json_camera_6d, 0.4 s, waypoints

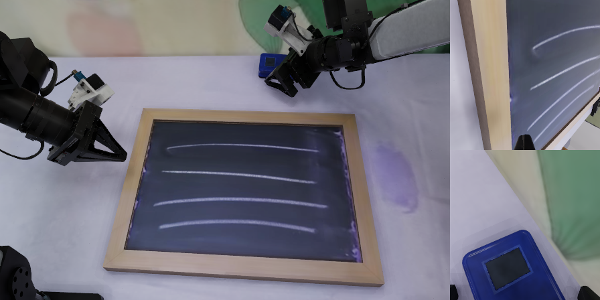R 121 -178 742, -52 -4 85, 58 -75 32, 95. L -172 7 572, 73 42 54, 68 -36 -64, 0. Camera 534, -3 -57 -82
{"right": {"position": [0.121, -0.178, 0.742], "rotation": [-0.628, -0.659, -0.415, 0.578, -0.751, 0.318], "gripper": 0.095}, "left": {"position": [-0.172, 0.007, 0.572], "rotation": [0.074, -0.832, 0.550, 0.683, -0.359, -0.636], "gripper": 0.000}}

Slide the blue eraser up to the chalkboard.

{"right": {"position": [0.114, -0.149, 0.722], "rotation": [-0.682, -0.692, -0.238, 0.575, -0.708, 0.411], "gripper": 0.095}, "left": {"position": [-0.172, 0.007, 0.572], "rotation": [0.074, -0.832, 0.550, 0.683, -0.359, -0.636], "gripper": 0.000}}
